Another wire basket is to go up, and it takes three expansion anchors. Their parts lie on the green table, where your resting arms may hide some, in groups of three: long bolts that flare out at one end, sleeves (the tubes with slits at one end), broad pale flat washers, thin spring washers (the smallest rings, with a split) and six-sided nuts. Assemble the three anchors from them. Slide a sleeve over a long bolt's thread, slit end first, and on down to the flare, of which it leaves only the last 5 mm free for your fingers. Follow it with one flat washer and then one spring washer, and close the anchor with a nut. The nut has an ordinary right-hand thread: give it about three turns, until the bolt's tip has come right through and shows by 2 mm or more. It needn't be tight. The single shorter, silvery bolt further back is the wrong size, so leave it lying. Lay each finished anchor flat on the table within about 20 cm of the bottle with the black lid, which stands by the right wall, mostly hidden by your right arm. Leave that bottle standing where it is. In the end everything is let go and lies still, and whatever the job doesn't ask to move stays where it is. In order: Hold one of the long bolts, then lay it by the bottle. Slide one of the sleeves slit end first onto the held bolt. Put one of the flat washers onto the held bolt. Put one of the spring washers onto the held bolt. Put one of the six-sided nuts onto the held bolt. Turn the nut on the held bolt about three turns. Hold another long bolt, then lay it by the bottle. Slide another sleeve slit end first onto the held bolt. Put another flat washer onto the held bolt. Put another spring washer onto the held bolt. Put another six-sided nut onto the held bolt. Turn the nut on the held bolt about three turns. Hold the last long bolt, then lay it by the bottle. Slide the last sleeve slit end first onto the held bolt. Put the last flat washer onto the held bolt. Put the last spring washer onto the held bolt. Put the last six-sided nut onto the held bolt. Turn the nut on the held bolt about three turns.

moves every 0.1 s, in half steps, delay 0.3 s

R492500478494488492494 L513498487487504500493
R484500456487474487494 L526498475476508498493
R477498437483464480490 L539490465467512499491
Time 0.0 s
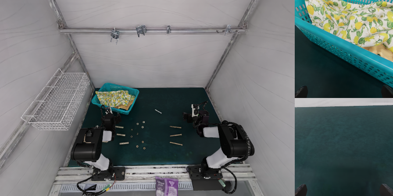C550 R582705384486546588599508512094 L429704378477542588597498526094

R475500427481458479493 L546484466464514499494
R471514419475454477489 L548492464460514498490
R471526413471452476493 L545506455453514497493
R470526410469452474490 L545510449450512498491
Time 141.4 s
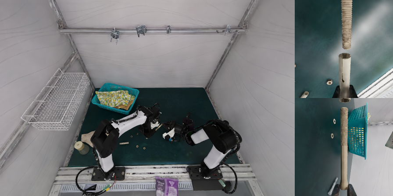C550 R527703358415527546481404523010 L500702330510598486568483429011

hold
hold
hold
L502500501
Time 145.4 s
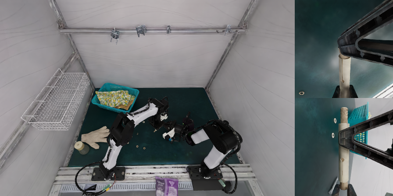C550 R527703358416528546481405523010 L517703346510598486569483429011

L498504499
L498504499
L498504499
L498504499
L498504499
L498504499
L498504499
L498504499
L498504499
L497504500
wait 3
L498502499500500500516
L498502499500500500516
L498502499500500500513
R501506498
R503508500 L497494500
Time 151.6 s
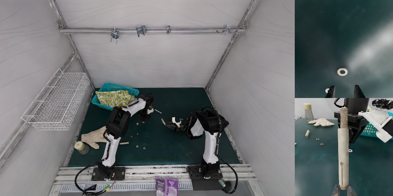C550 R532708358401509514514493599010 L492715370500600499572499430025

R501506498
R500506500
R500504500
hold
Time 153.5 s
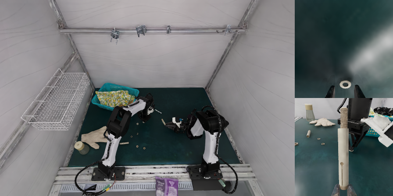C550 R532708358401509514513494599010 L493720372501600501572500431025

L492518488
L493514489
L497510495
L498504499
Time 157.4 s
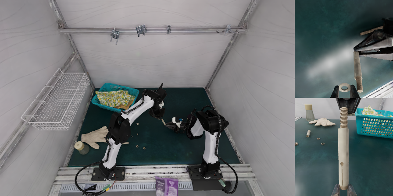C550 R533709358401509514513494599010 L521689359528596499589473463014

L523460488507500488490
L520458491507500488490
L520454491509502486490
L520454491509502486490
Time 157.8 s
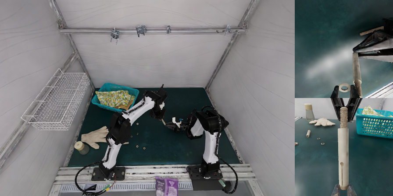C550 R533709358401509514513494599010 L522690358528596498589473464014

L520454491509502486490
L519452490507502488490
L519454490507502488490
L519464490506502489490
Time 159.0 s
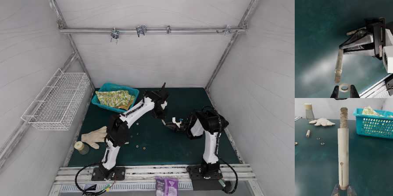C550 R533709358401509514513493599010 L526683356535594501586468461014

L490516502
L494516501
L497514500
L498510499
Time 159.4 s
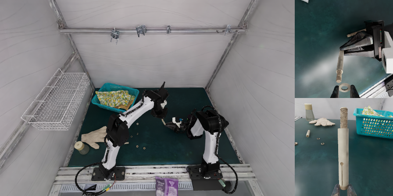C550 R533709358401509514513493599010 L526683357535594502587469462014

L498506499
hold
hold
hold
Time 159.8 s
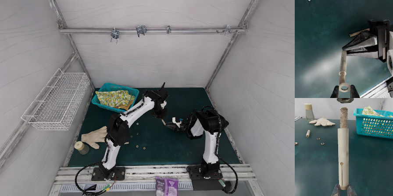C550 R533709358401509514513493599010 L525684357533594502587470462014

L497504497
L495508496
L495510496
L498506499
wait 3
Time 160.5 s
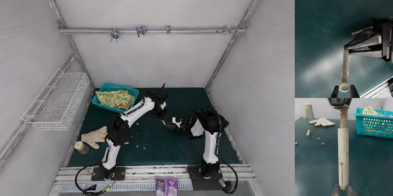C550 R533709358401509514513494599010 L525686356532595500588470463014

hold
L500494500
L501492498
L500492497
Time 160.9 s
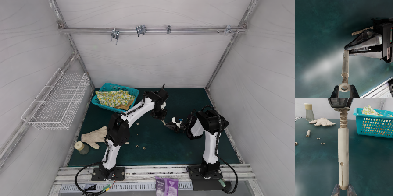C550 R533709358401509514513494599010 L525687357532595501588470462014

L500492497
L500490497
L498490496
L498492496
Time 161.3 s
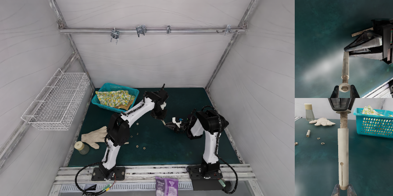C550 R533709358401509514513494599010 L525687357533594501588470462014

L498494499
hold
hold
hold
hold
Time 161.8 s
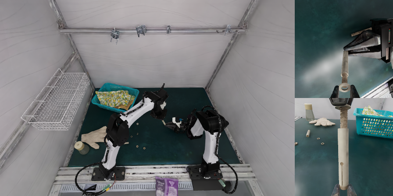C550 R533709358401509514513493599010 L525686357533594502587470462014

hold
L504504501
L504508501
L507512501
L509516502
L507516501
L506514502
L504512501
L506510502
L506512502
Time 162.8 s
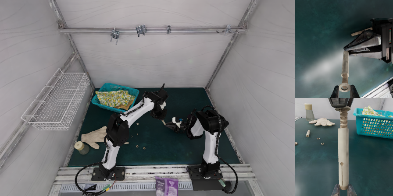C550 R533709358401509514513493599010 L525687356533594501588470462014

L504512501
L502510501
L502508501
L500506500
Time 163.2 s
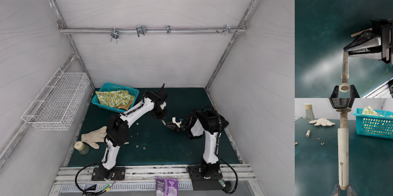C550 R533709358401509514513493599010 L525687357534594502587469462014

L500506500
L500506500
L500506500
L500506500
L500506500
L500506500
L500506500
L500504500
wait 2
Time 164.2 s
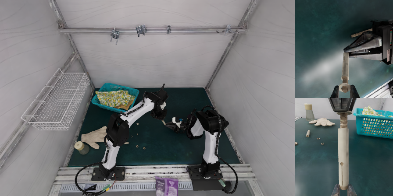C550 R533709358401509514513493599010 L525687357534594502587469462014

hold
L500502500500500500514
L500502500500500500511
L500502500500500500508
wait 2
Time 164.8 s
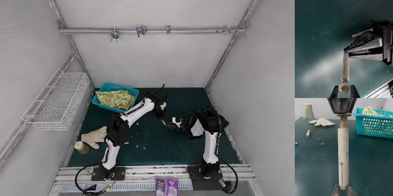C550 R533709358401509514514493599010 L525688357534594502587469462025

hold
L494484501
L490470500
L486456499
L484444497
L457452493503502503500
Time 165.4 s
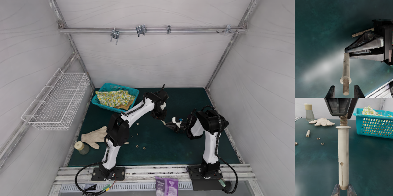C550 R533709358401509514514493599010 L525688357533594501588470463024

L429468483502504510500
L405478473503506513500
L424472479505506509500
L433484481506508508500
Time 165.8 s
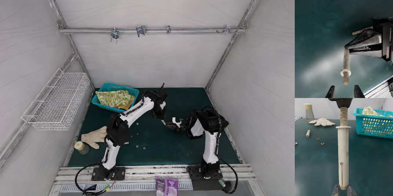C550 R533709358401509514514493599010 L522686356531595499588471463024

L436504483507510511500
L424526476504510514500
L444510490506508508500
L450510495511508506500
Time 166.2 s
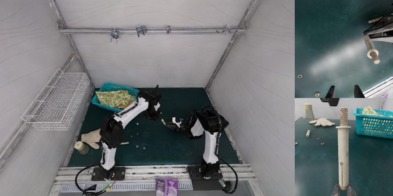C550 R533709358401509514514493599010 L510688352524597498590477462024

L453516497513510506500
L441532490510510510500
L456518497509508508500
L456520503509508508500
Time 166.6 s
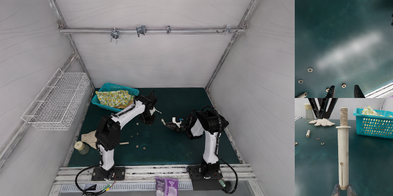C550 R533709358401509514514493599010 L501695349517598496590483459024

L455526501511508506500
L447534495510508510500
L456522497509508508500
L465514505511508506500
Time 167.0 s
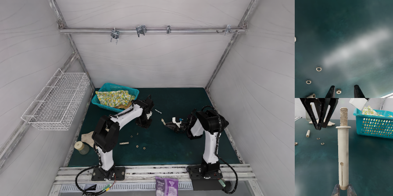C550 R533709358401509514514493599010 L494704347511599496590489457024

L469508506510506503500
L469508503509506505500
L472506503509506505500
L478502505507506504500
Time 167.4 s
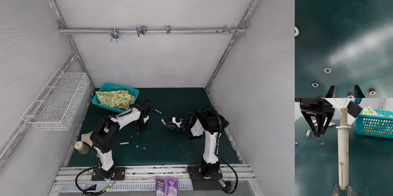C550 R533709358401509514514493599010 L487711345505600496589494455024

L481498505509504502500
L481494505507504501500
L482494503506504502500
L482492503506504502500
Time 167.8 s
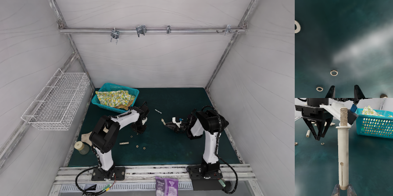C550 R533709358401509514514493599010 L484715344502600496588496453024

L483494502506502502500
L484492500
L487486503
L492482506
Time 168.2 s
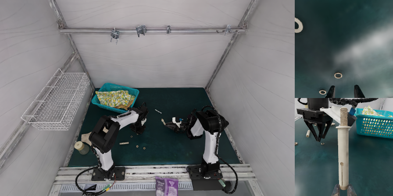C550 R533709358401509514514493599010 L482717344500600497588498453024

L493482505
L493482502
L493482502
L493484502
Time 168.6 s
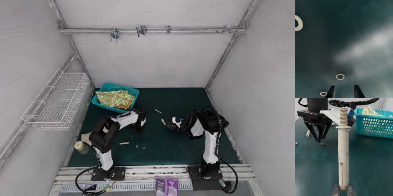C550 R533709358401509514514493599010 L482718344500600497588498453024

L494490498
L494496495
L497500495
hold
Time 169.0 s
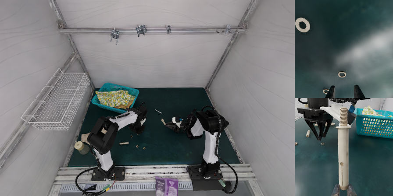C550 R533709358401509514514493599010 L481715345501600500588499452024

hold
hold
hold
L499512502
